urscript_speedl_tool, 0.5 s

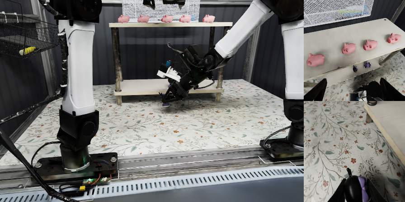R 55 296 767, -73 66 17, 25 3 97, 35. L 54 -40 814, 20 51 83, 97 0 -24, 93. Camera 364, 0 37 93, 100 0 0

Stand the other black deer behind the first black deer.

speedl(in_tool([0.077, 0.091, 0.034, -0.56, 0.01, 0.43]), a=5) # right
rq_move(174) # right
speedl(in_tool([0.000, 0.000, 0.000, 0.00, 0.00, 0.00]), a=5) # left
rq_move(1) # left
